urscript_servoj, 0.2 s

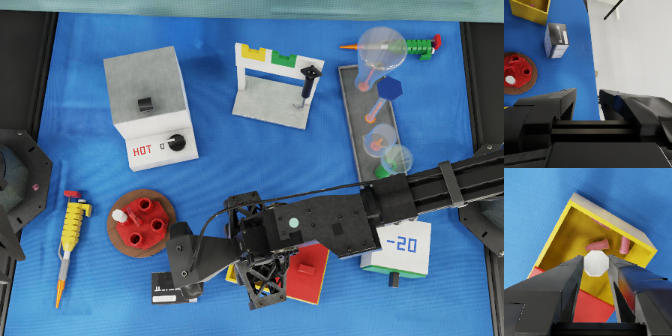R joints 14 21 -3 1 59 -3, -122 13 125, -7 21 -97, 96 28 -1, 16. L joints -39 -50 42 -2 58 -39, -152 283 278, -42 -49 -76, -90 11 42, 26. Camera -180 4 819, 27 0 -96, 3 -100 1
servoj([0.2508, 0.3647, -0.0531, 0.0257, 1.0361, -0.0551]) # right
rq_move(194) # right
servoj([-0.6783, -0.8723, 0.7291, -0.0274, 1.0076, -0.6819]) # left
rq_move(159) # left

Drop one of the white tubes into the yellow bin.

servoj([0.2528, 0.4072, -0.0272, 0.0182, 1.0164, -0.0597]) # right
rq_move(255) # right
rq_move(158) # left
